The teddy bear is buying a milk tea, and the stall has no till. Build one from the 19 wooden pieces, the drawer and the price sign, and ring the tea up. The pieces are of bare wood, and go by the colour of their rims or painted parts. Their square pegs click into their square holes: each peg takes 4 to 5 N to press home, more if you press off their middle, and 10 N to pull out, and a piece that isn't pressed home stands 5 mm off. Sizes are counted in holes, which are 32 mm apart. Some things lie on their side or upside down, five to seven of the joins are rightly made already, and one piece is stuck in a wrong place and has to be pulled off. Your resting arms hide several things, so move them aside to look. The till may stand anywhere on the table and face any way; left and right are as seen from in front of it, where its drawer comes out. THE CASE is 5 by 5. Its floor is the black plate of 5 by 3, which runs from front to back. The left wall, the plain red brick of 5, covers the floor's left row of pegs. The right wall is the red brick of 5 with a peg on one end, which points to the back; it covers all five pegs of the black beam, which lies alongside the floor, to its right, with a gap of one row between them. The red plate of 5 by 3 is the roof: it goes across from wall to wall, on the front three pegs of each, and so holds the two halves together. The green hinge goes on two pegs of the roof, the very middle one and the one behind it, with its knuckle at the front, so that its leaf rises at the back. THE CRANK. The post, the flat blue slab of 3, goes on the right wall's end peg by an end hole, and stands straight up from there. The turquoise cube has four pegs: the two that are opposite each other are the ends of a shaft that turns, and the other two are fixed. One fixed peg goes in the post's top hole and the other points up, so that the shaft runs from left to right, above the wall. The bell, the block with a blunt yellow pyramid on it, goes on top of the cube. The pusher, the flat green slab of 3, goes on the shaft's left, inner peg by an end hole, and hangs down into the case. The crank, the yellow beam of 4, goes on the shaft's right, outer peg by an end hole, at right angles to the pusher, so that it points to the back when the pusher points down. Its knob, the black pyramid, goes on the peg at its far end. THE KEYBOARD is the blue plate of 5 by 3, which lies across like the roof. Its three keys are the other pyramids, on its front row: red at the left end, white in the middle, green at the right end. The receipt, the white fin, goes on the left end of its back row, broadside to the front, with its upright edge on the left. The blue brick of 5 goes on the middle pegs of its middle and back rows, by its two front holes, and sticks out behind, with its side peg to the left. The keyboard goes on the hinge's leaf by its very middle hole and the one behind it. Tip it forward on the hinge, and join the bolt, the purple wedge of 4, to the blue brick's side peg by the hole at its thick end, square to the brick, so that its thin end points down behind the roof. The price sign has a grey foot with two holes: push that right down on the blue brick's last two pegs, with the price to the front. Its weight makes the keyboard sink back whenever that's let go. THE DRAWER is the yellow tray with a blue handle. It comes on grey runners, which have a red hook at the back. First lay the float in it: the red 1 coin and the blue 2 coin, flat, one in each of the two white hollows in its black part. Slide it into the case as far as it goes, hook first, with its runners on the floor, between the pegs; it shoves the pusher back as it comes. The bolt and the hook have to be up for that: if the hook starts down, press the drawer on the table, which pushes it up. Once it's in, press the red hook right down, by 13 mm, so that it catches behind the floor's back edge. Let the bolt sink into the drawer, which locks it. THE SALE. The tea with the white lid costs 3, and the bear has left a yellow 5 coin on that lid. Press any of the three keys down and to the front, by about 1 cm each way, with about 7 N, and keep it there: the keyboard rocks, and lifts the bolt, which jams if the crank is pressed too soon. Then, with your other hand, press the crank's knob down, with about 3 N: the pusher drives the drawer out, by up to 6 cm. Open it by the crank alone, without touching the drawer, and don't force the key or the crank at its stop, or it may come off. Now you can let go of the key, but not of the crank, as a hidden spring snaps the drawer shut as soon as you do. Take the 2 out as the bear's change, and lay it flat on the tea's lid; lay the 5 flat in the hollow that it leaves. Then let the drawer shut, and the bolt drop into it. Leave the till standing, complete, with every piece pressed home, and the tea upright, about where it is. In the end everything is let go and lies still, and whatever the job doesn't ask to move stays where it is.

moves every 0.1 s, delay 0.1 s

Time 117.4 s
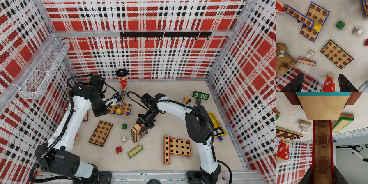C550 R500691336441562449567503426031 L456659356505595531533527410059

R501495502
R501495502
R501495502
R501495502
R502498502499501500490
R503501501499501499490
R503502501
R504505500499500497490
R505508500499500496490
R506510501499501495490
R506513501499501495490
R507514501499501494490
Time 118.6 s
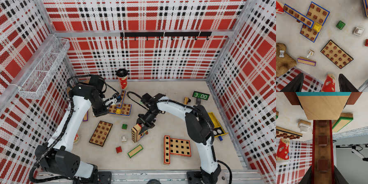C550 R500691336441562448567502426031 L456659356505595531533527410059

R508517501499500494490
R508519502499500493490
R509522501499500492490
R510524501499500491490
R510526501498501491490
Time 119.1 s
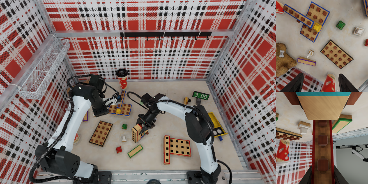C550 R501692336442563449567501426031 L456659356505595531533527410059

R511528500498501491490
R510528500497500491490
R510528501498500491490
R511531501498500490490
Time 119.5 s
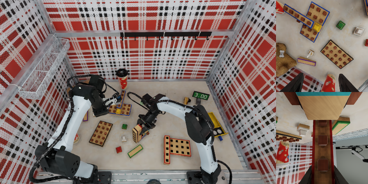C550 R502693336443564449567500426031 L456659356505595531533527410059

R512534501498500489490
R513537500497500488490
R514539500497500487490
R515542500497500486490
R516544500497500485490
R517547499497500484490
R517547499497499484490
R518550498497499483490
R520553498497499482490
R521555498497499481490
R521556498497499481490
R521556497497499481490
R521556498497499481490
R521556498497499481490
R521556498497499481490
R520553498497499482490
R519550498498499483490
R518548498498499484490
R516545498498499485490
R515542499498500486490
R514540499498500487490
R513537500498500488490
R512534500498500489490
R511532500498500490490
R510529500499500490490
R510529500499500490490
R509526500499500491490
R508524501499500492490
R507521501499500493490
R506518501499500494490
R505515501499500495490
R504513502499500496490
R503510502499500496490
R502507502499500497490
R501504502500500498490
R500502502500500499490
R500502502
R500502502
R500502502
R501502503
R501502502
R500503502
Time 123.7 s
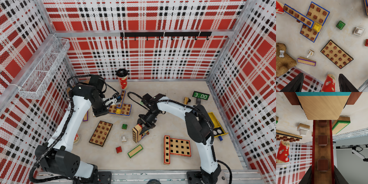C550 R501692337442563449567500425031 L456659356505595531533527410059

R501504501
R501504501
R501504501
R501504501
R501504501
R501504501
R501504501
R501504501
R501505500
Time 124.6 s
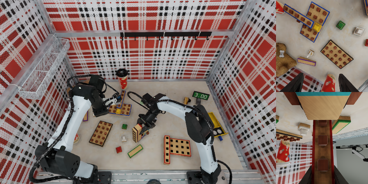C550 R501692337442563449567500425031 L456659356505595531533527410059

R501505500
R501505501
R501505501
R501505500
R501505501
R501505501
R501505501
R501505501
R501505501
R501505501
R500504500
R500502500
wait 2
R500492500
R500482500
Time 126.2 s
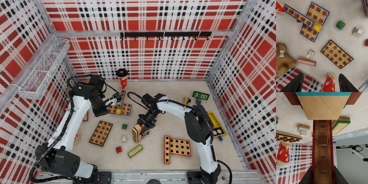C550 R502693337443564448567499425031 L456659356505595531533527410059

R502475504506498500490
R506472506512495501490
R510477508518492500490
R513479509522491501490
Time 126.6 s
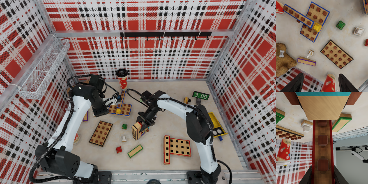C550 R501688339444567451568503427031 L456659356505595531533527410059

R514479512526490501490
R514477515528489502490
R514478517529489501490
R513480519529489501490
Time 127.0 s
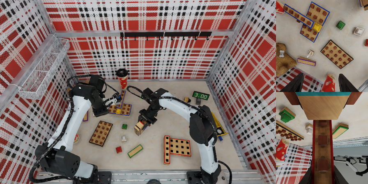C550 R505686342450577461576518437031 L456659356505595531533527410059

R513481521530489501490
R512481524531488501490
R513483525531488500490
R512486527532488499490
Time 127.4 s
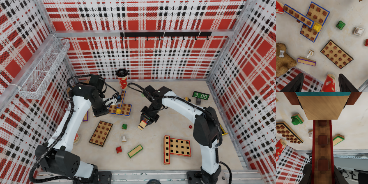C550 R509684346455585473582527449031 L456659356505595531533527410059

R512489528532488498490
R513492529532488498490
R513494530532489497490
R512494532532489497490
